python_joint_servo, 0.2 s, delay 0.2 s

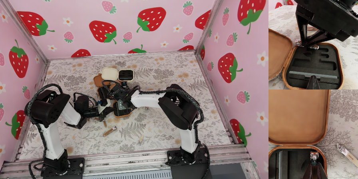R joints 50 110 69 -25 20 39, 318 -18 42, 49 6 -87, 12 -99 0, 11. L joints -20 116 26 58 51 28, 283 63 31, 24 -92 -32, -97 -24 -5, 0. Camera -136 -45 849, 56 -2 -83, -7 -100 -2
right.servo_j([0.873, 1.927, 1.196, -0.437, 0.350, 0.676])
right.gripper.move(0.011)
left.servo_j([-0.347, 2.026, 0.458, 1.017, 0.888, 0.496])
left.gripper.move(0.000)

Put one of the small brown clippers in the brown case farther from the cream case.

right.servo_j([0.876, 1.944, 1.177, -0.401, 0.353, 0.679])
right.gripper.move(0.006)
left.servo_j([-0.348, 2.027, 0.452, 0.972, 0.871, 0.498])
